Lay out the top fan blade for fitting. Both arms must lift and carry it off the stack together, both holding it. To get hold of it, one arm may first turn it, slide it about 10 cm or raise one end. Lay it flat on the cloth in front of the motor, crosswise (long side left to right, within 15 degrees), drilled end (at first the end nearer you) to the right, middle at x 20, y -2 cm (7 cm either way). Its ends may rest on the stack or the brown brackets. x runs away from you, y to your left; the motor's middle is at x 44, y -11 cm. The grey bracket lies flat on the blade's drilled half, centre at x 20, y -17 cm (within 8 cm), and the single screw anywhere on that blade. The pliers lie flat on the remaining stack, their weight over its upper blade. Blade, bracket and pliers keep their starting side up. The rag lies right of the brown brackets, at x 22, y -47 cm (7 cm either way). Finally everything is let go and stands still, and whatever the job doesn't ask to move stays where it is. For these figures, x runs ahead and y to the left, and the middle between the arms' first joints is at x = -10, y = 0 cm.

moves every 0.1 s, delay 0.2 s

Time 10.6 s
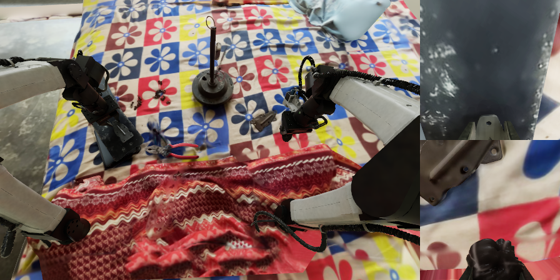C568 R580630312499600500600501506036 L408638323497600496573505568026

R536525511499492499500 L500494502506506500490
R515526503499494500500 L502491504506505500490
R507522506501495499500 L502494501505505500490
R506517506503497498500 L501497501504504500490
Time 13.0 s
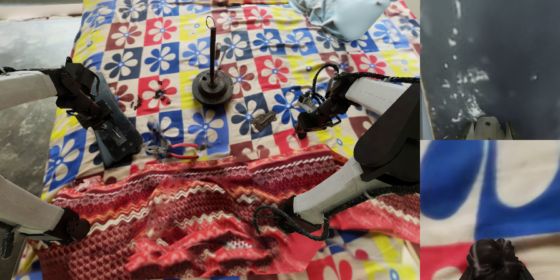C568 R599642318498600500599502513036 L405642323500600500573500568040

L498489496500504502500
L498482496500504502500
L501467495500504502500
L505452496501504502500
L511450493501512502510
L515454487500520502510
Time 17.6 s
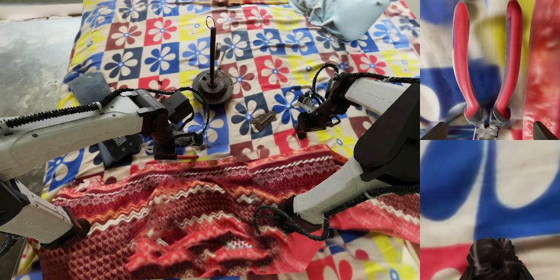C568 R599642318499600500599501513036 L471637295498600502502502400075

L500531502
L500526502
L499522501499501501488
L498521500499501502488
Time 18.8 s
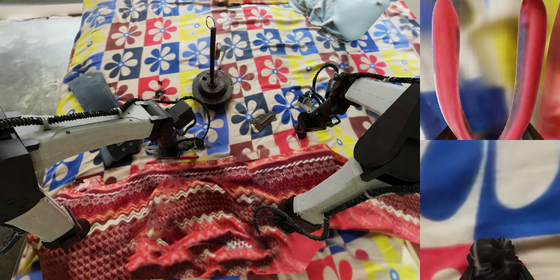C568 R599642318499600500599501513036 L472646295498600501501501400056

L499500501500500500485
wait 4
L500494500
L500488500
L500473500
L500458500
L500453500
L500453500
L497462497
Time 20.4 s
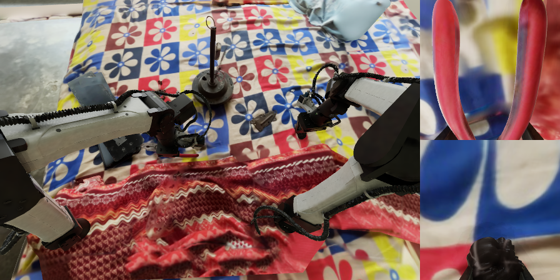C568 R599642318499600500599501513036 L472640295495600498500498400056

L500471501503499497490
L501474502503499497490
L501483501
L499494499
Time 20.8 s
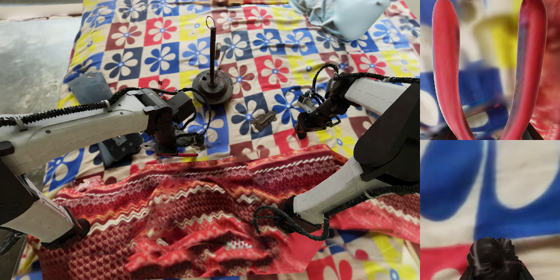C568 R599642318499600500599501513036 L472635296497600501500501400056

L498502498
L499503499
L500503500
L500503500
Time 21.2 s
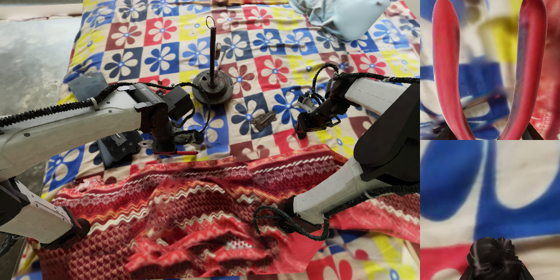C568 R599642318499600500599501513036 L472632295498600501500501400056

L500503500
L500503500
L500503500
L500503500
L500503500
L500503500
L499502508500501500490
L498502515
L495502538501504499490
L492502559502506499490
L488504577503508499490
L484505582502511500490
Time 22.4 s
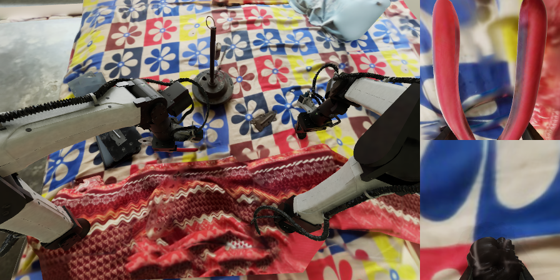C568 R599642318499600500599501513036 L472632301499600503500503400056

L484507578502514501490
L484508573501515501490
L487522546496513504490
L490534523491510506490
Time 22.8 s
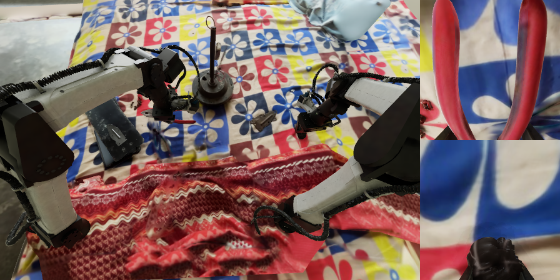C568 R599642318499600500599501513036 L468632330503600509497509400056

L493536500489508506490
L495531492490506505490
L496521492493505503490
L499515496496504501490
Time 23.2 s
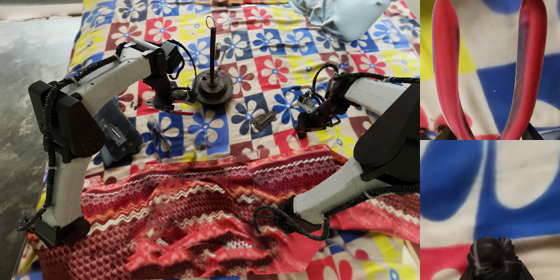C568 R599642318499600500599501513036 L466639340500600506490506401056

L499517497497503501490
L500520497497503501490
L500520497497503501490
L501517499498503501490
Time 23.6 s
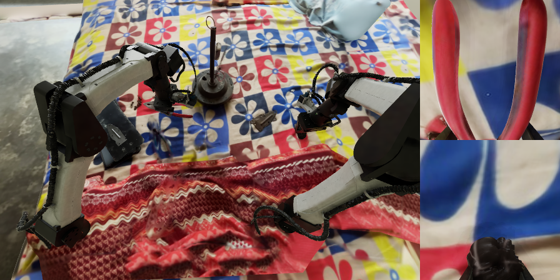C568 R599642318499600500599501513036 L465641339499600504489503401056

L501516501499503500490
L501515501498503500490
L501515501498503500490
L502514501499503500490
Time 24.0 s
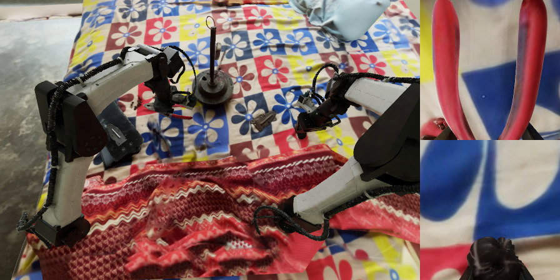C568 R599642318499600500599501513036 L465642338498600503489502401056

L502511501
L502506502
L501503501
L500502499
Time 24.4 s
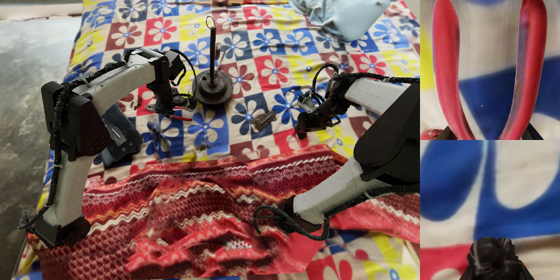C568 R599642318499600500599501513036 L465645338498600502487502401056

L500502498
L500502498
hold
hold
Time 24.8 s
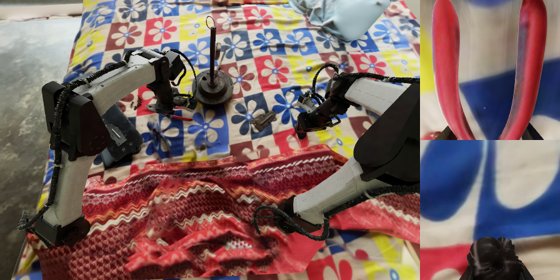C568 R599642318499600500599501513036 L465645339498600502486502401056

R500499500500500500516 L500500499499499500514
R500499500500500500516 L500500499499499500514
R500498500500500500511 L500499499499499500511
R499498500 L500498499
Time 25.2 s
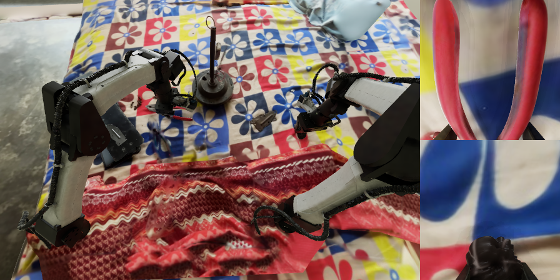C568 R599642318499600500599501513045 L465645339498600502486502401063

R499490500 L500491499500499499500
R499482500 L500483499502500499500
R496461499 L500464499506500497500
R493442496 L499445499509500495500
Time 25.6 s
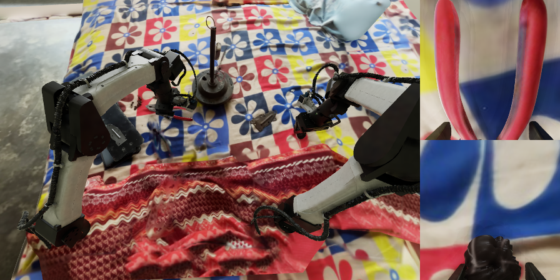C568 R599642318499600500599501513051 L465645339498600502486502401068

R474439486504503501500 L493438501510496492500
R457442475509506501500 L489438504510493490500
R433454463513509503494 L471454501502481487486
R419467459515511504494 L453471500494469484486
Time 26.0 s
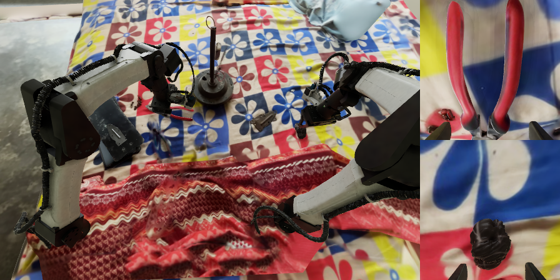C568 R598631319501600504599499513051 L464636337501600506487506401068

R414477463517514506493 L434482498486456479478
R415480471521516506500 L426484496483449476485
R416482481522518510500 L427482494483447473492
R416485485522519513500 L432479492484447471500
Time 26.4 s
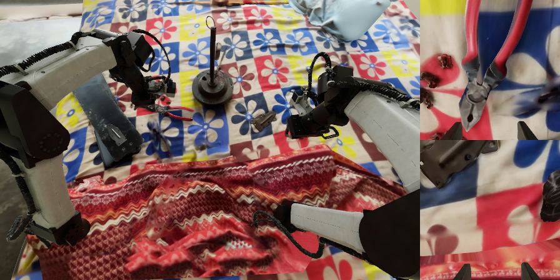C568 R570622303502599517600497508043 L444631338515599498524494403041

R418489493520521518500 L436478492484447470500
R418492497518521522500 L438478493485448469500
R418493503518522525500 L439477493485449468500
R416491506518522527500 L440478491485450466500
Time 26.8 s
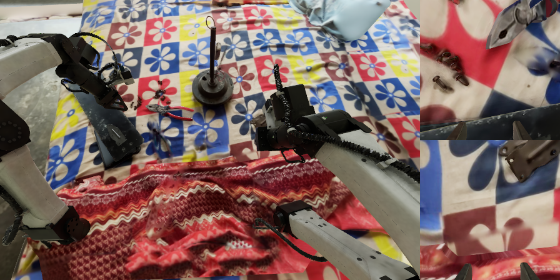C568 R545620297494595531600506503043 L420631337538592497563471428041

R414489508517521529500 L441479491485451465500
R412488510516520531500 L441484490484451463500
R411491510510518534500 L442489491484453460500
R410490510505516538500 L442494492484454457500
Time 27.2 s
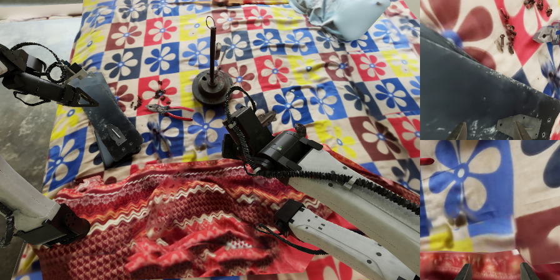C568 R518621295480587544597525496043 L394627337560578515579445471041

R408486509502514541500 L447493494487458458500
R404482508501511543500 L449487498490460461500
R398478507501508546500 L463483502494469469500
R393474508500507549500 L474483505496477476500
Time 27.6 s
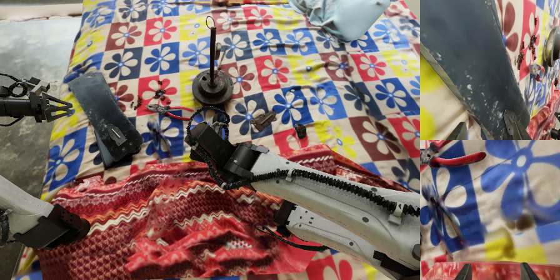C568 R494626294464580548587548486043 L371629334572558538558420514041

R396473510497504548500 L487486506498487484500
R401473510494501546500 L494490507500492490500
R421471509494499540500 L498492506501496493500
R438469505495498533500 L499494505501497495500
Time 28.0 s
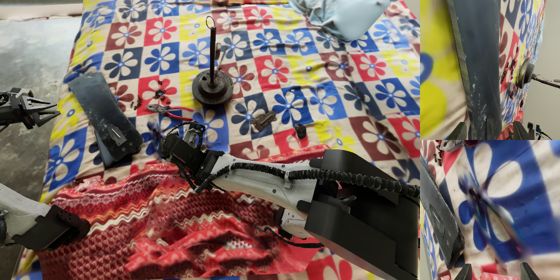C568 R468633296444567549567571479042 L362626333572546551536411529041

R458467500498497525500 L499494504501498496500
R470467498500497519500 L499495504501498496500
R478471497500497514500 L499496503501498497500
R482475497500497512500 L499497502
